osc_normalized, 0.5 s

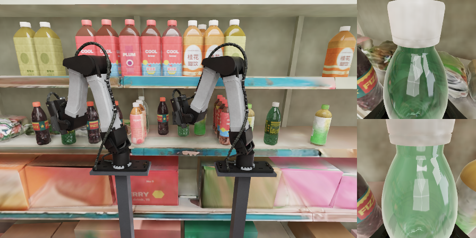R 343 -5 112, 98 -4 -22, -3 -100 2, 63. L 240 563 118, 88 43 -18, 43 -90 -1, 63. Camera -654 8 391, 96 1 -28, 1 -100 0

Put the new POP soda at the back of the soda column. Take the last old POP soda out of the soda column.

[0.090, -0.012, -0.147, -0.028, 0.047, -0.033, 0.53, -0.009, -0.020, -0.232, -0.170, 0.074, 0.014, -0.84]
